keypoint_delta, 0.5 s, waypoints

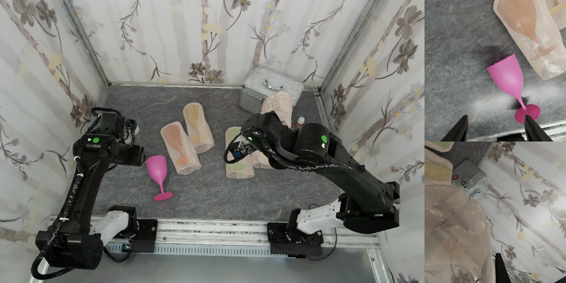R 156 526 404, 2 44 90, -58 -72 37, 5. L -260 754 400, 15 93 35, 98 -9 -16, 60. Camera 951, 1 85 53, 100 -1 0

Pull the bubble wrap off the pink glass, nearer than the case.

R554515499540494496547502496 L514534481506496499516513465
